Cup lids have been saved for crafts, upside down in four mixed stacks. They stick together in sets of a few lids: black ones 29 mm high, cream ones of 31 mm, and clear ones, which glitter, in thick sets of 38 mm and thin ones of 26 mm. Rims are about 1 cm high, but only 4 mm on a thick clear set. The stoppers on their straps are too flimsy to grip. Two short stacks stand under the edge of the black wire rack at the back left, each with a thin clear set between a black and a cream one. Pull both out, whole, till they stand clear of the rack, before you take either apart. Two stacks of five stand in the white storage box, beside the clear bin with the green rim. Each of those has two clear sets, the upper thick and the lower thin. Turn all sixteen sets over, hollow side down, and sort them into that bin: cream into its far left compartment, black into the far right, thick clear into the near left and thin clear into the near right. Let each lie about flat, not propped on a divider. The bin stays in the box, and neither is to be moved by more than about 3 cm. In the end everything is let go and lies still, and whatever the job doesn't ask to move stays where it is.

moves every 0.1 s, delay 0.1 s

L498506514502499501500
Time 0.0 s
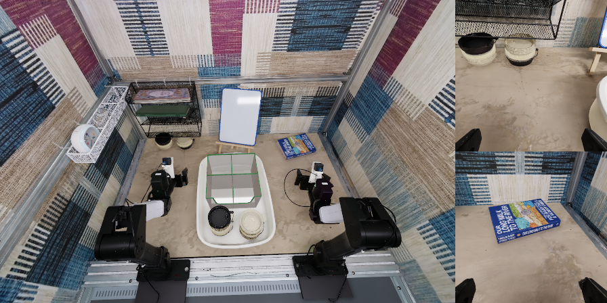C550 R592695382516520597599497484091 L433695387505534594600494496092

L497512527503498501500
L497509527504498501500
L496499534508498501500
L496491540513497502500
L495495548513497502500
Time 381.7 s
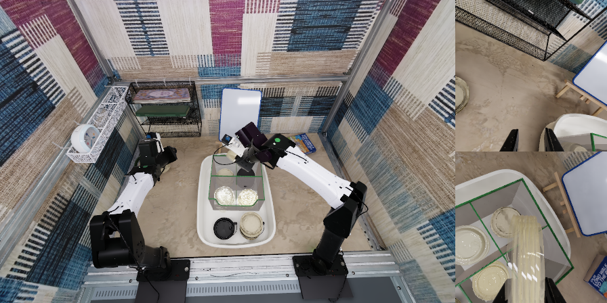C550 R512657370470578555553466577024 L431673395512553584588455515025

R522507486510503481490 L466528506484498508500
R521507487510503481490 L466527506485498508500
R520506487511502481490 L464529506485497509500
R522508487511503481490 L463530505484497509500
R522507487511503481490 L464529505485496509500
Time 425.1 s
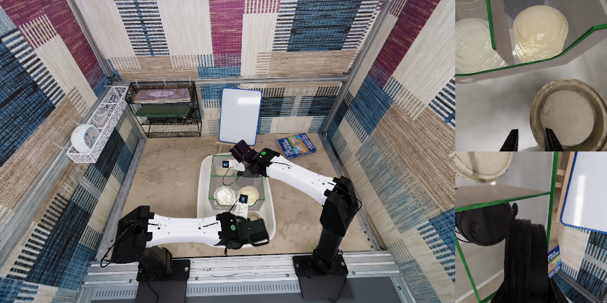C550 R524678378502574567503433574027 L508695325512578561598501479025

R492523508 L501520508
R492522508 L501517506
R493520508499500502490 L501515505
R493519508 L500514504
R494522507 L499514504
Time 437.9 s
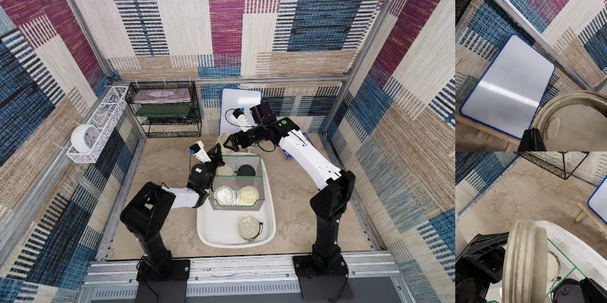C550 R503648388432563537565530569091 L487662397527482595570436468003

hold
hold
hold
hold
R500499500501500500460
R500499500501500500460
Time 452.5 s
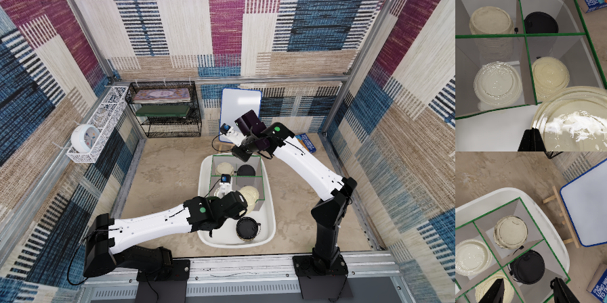C550 R508650377461577551557477579058 L499677339526568569597481482002

R500489497492499513534 L504460539520497478499
R500487498492500514513 L504457542521497477499
R500489498491500514507 L507454543522499475499
R499491498491500513500 L506457539520499476499
R500490500491500514500 L504455543522499476499
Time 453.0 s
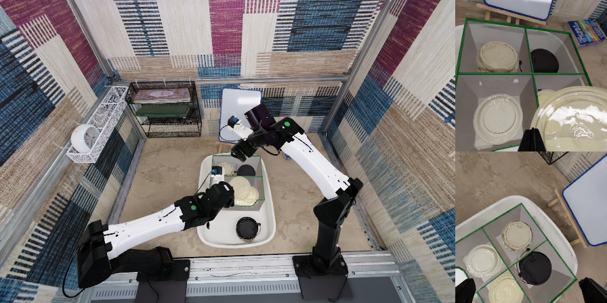C550 R511645378453575547563491577091 L494676353529554579594470486002

R498490499491500515500 L505451544523500474499
R498491499491499514500 L503452543523500475499
R497489499492499514500 L502453545524500476499
R496488500492499515500 L503454546524501476499
R495490500492499515500 L501455545524500477499
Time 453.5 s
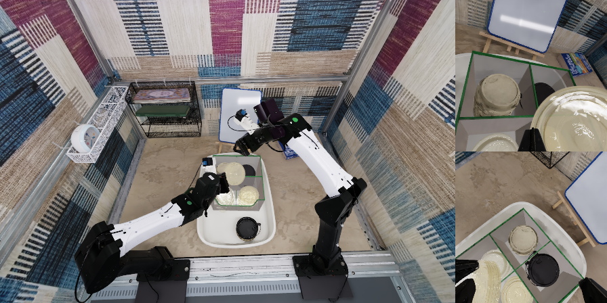C550 R513643380446572543566505575091 L492674366534539586589457484002

R494492502492500515500 L499454546525500477499
R491493503493500515500 L498451546526500477499
R490494505494500515500 L495450546527500477499
R485500506494499514500 L494450546527500478499
R483505507495499512500 L494447542527500478499
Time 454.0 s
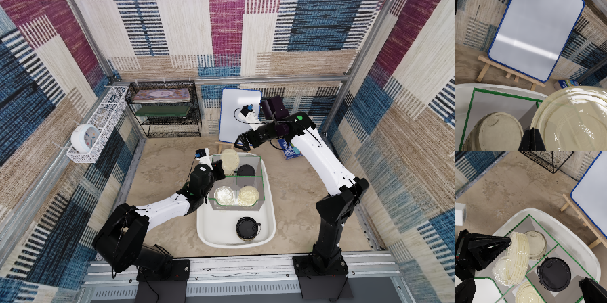C550 R514640382438568540568521570091 L487676386534521592581445482002

R481507507496498510500 L495445538527500479499
R484506506497498508500 L499440526525501482499
R481508507499497506500 L502439514523502485499
R479514508499497505500 L503442505520502488499
R477519508498497504500 L502449504517501490499
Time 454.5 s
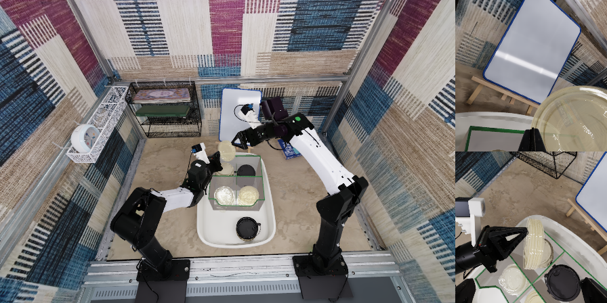C550 R511641384435564540568527568091 L486675395535509593576439477002

R479519508498496503500 L501454504516500491499
R479519507498496502500 L500456504515500491499
R480520508498496502500 L500460503514500492499
R480521508498497501500 L499470501510500494499
R480521508498497501500 L499479500507500496499
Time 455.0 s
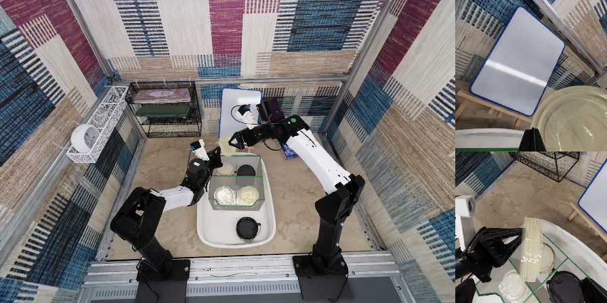C550 R508642385433563540567528568091 L487667397536499593572437471002

R481523508497497501500 L499487499505500497499
R483523508497497501500 L499491499504500498499
R485521507498498501500 L499495499
R487518505498497500500
R488517504498497500500 L500502500
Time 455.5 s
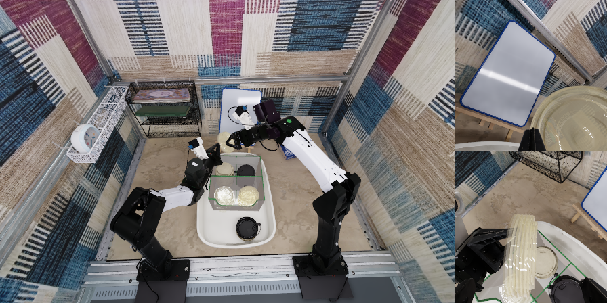C550 R506644386433563540567528569091 L487662397536491593569436467002

R489515504498497500500 L500503500
R489515505498497500500 L500504500
R490514504 L500504500
R493507502 L500504500
R496499499 L500503500
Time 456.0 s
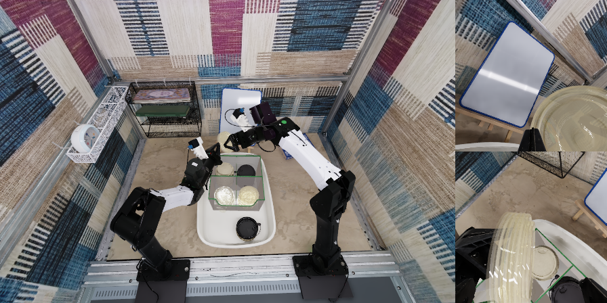C550 R504649388433565537567529568091 L487662397536491593569436467002

R498496498 L500503500
R499497498 L500503500
R500498498 L500503500
L500503500
L500503500
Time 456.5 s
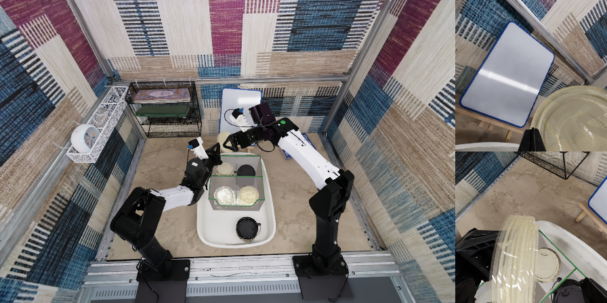C550 R503649388432563536565530569091 L487662397536491593569436467002

L500503500
L500503500
L500502500
hold
hold
hold
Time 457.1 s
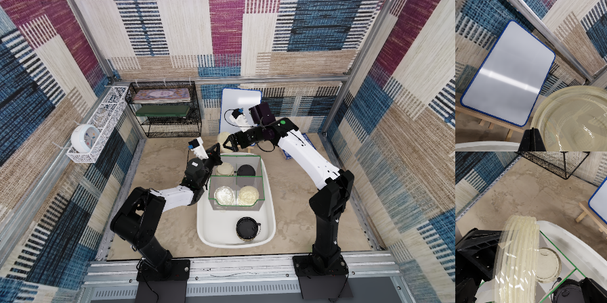C550 R503649388432564536565530570091 L487662397536492593570436467002

hold
R501498499
R501498500
R500492497503505498460
R498486495506510495460
R499487496506510495474
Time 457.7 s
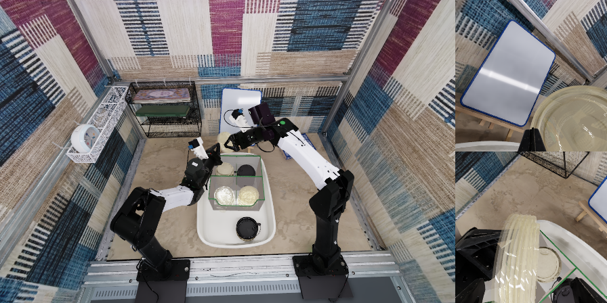C550 R502649387433564537566529570064 L487662397536492593570436467002

R503490500504509497500
R508495506502508498460
R507497506501506499461
R503497503500503501478 L500503500
R500496499499502501487 L499503500
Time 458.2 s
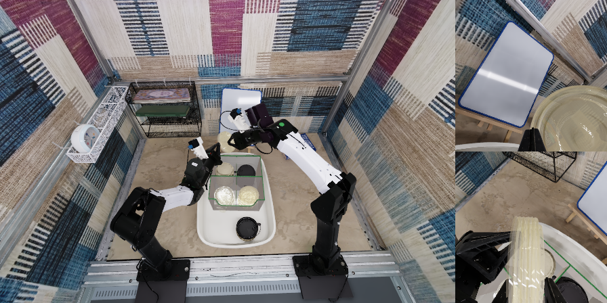C550 R502647386439565545571522566024 L487662397537491593569436466002

R500497499499502501487 L499503500
R500496499499501501487 L499503500
R500496499 L500503500498499501520
R500496499 L500503500499499501520
R499496500 L500502500499499501514
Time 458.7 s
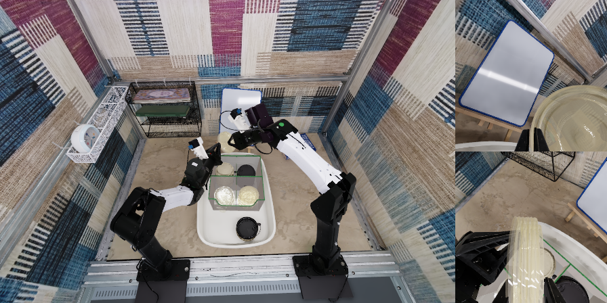C550 R502647386439565545573523565024 L487662397536492593570436467013

R499496500 L501498499
R499497500 L501497499
R499497500 L501498500
R500499502 L496498493
R502499504 L491497486
R505501507 L484496476
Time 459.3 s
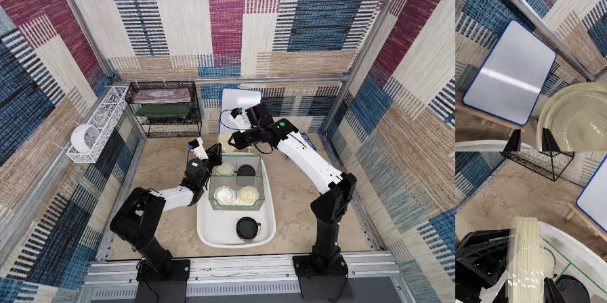C550 R502646386439565544572524565024 L486663396536492593570436468021

R510502513 L480494470501500499500
R515505509506500494490 L480481474504500498505
R520508505508499487490 L481465479507499497505
R519509502509498485490 L486459486508500497500
R522514494510498480490 L489475486501501503500
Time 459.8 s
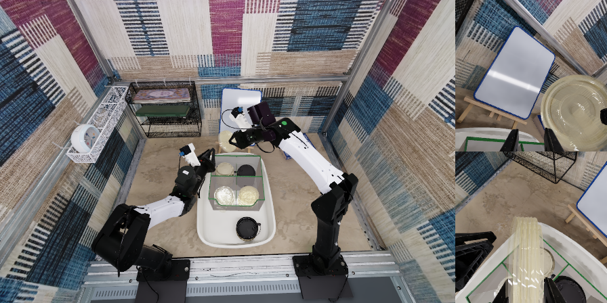C550 R504645386439565545570519569024 L478656386534489593570437467025

R524517488511498476490 L491496487492503510500
R523522481512497473490 L493511487486504515500
R523524478513497471490 L494515486483505518500
R524527480513498469490 L496517487482505519500
R525528482513499468490 L495518486482506519500
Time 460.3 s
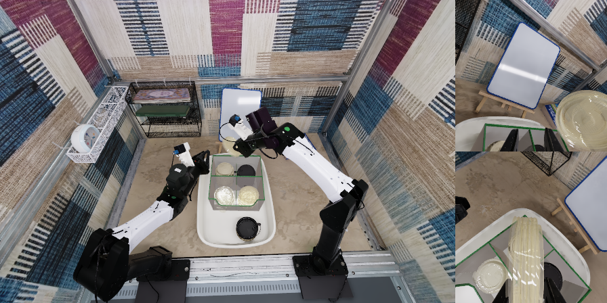C550 R508647377450570551567494574024 L474657381536506593578443473025

R525529483514499468490 L494521486481506519500
R526529482514499468490 L493522485481505519500
R526528482515499468490 L494522484481505518500
R525524484516500469490 L493521483482505518500
R524524485516500470490 L492521483482505518500
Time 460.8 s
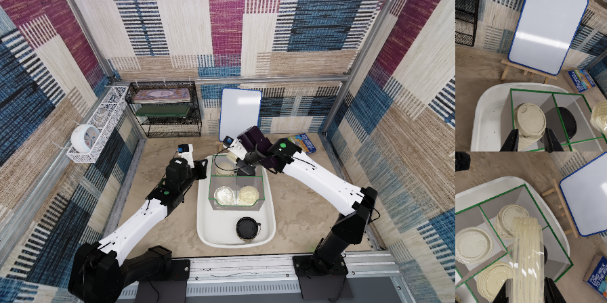C550 R512655364470574560552460576024 L470667375535540585590460482025

R523523487517500470490 L492520483483505518500
R523523488517500470490 L491522484483505518500
R522523488518500470490 L491527485482505518500
R521523489518500470490 L491531485481505518500
R521524489519500471490 L490531485482504518500
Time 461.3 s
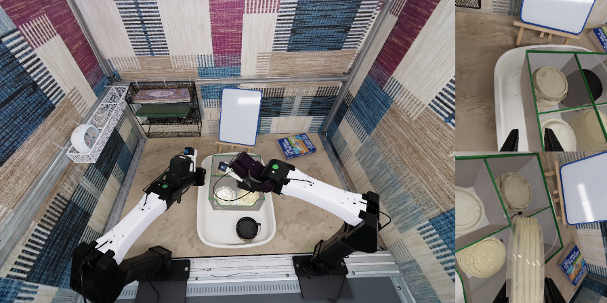C550 R516663354487570570529435570024 L467677368528566570596477483025

R520523494518501473490 L490528487484503517500
R519521499516502477490 L491523490487502515500
R517517503514502480490 L493518494490502512500
R515514505512502483490 L495511497494501509500
R514511506510503487490 L496507500497501507500
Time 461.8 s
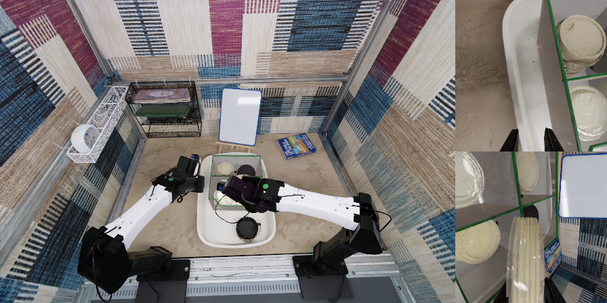C550 R518670350497562578513422562024 L464688363518582554598491482025

R512509506507503489490 L497503503498500506500
R511508506506503491490 L498503504499500505500
R511508505505503491490 L498503505499500504500
R511509505504502491490 L499502505500500504500
R511509504504502491490 L499502505500500504500
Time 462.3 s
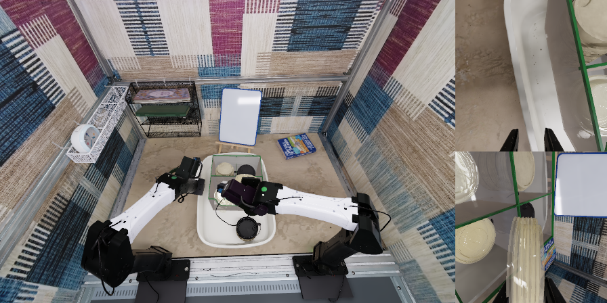C550 R519671350499558581510419558024 L462692361512586549598497481025

R510508504503502492490 L499501505500500504500
R506505504502502494490 L500499505
R503503503501501496490 L501496505
R502503502 L502495506
R502502500 L502494506
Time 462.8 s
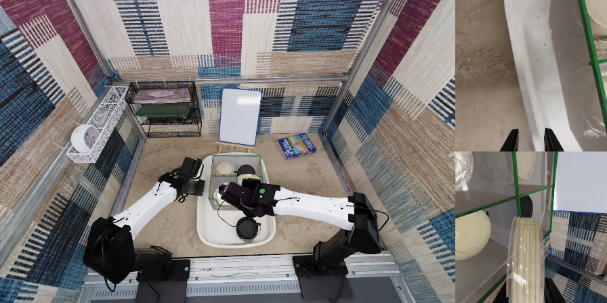C550 R521673351504556583505417555024 L461694361509588547598500480025

L502494506
L502494506
L501496504
L501498502
hold
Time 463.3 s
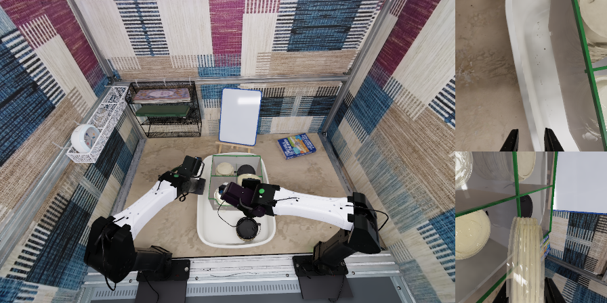C550 R521673351504555583505417555024 L461692362509587549598501480025

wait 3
R501510501500502501490
R501520502500503501490
R501531503500505501490
R500536505501507502490
R499536507501508504490
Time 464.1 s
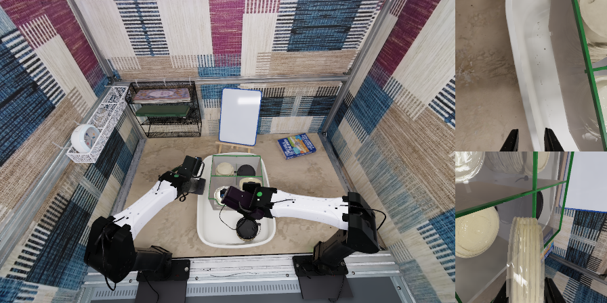C550 R523680350508557582502418557024 L461692362509587549598501480025

R499533508502509505490
R498524508503508506490
R498518508504507506490
R498509506504505505490
R498502506504504505490
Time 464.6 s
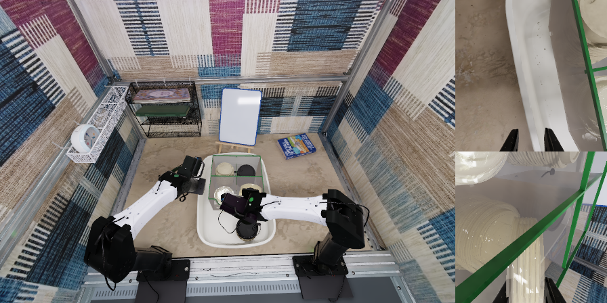C550 R524693351514558580505418558024 L461692362509587549598501481025

R498498505503503504490
R499498505503503503490
R499498504502503503490
R499498504502502503490
R499499504502502502490
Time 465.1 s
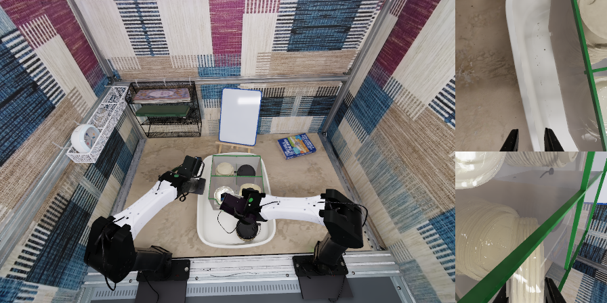C550 R524693352514557581509418556024 L461692363509587549598501481025

R499498503
R499499501501501501514
R499499500500500501513
R499499500500500500510
hold
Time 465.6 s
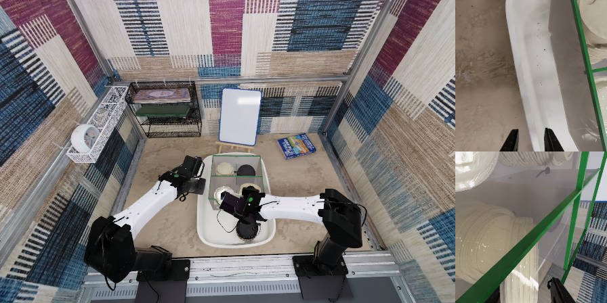C550 R523693352514556582510417555035 L461692363509587549598501481025

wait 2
R497492490
R495485480
R495476475
R497472472
R505472481495501505500 L500487500
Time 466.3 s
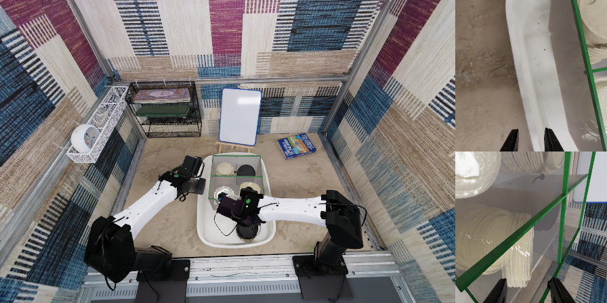C550 R520688348513556582512417554035 L461692363509587549598501481025

R511473488492502511500 L500473500
R515476494489502515500 L510471489500503500500
R513476497488502518500 L519479476498506500500
R510480498488501517500 L523490464496508502500
R507484498488499516500 L522493461497506502500
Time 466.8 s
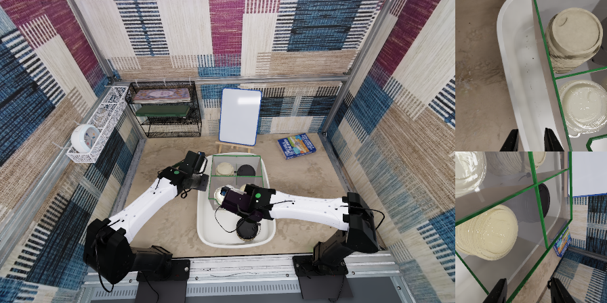C550 R523678346508562578526423558035 L468684361513585550597500475025

R506486498488498515500 L522493464499504501500
R506485500488497516500 L523494464499503501500
R502487498491496513500 L513497474
R500485499491496514500 L512500475499500502500
R499484500491495515500 L515500475500500501500
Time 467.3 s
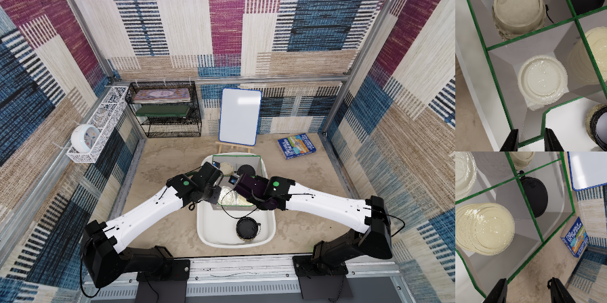C550 R527673348500570571540435564035 L480682349518586547593500464025

R502481503491496517500 L521501470501501501500
R500483500493496515500 L515501476
R498481500493495516500 L513505479500499502500
R498481501492494516500 L515510479500499502500
R501479505492495518500 L521513475500500503500
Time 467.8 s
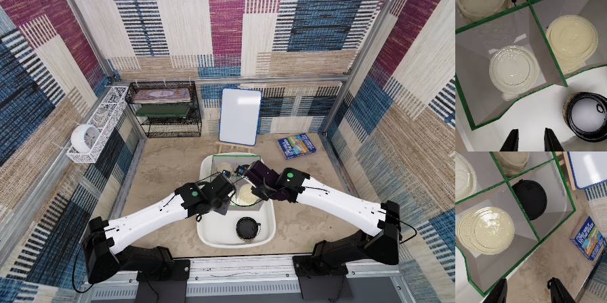C550 R531668352490576564551449569035 L491682338522586546591499459025

R498481501494495515500 L516512480
R497481499494494516500 L514516485500499502500
R498481500493494517500 L516520487501499501500
R502478504492494518500 L521526484501500501500
R499479501495494515500 L514524486
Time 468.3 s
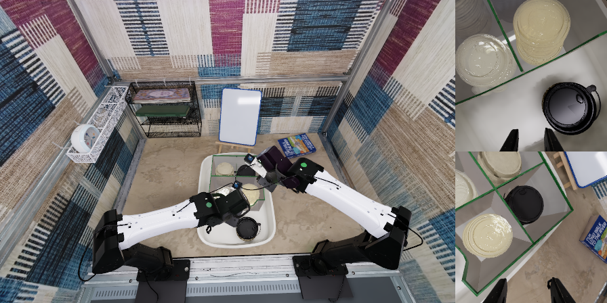C550 R535663357480579559562463570035 L502688329524586544589499454025

R499477501494493518540 L508532493
R502477502492493521540 L504537499502498501500
R502478502493493518540 L501533501502498502500
R501475504493493520518 L499522501
R498475504491491523510 L499507503
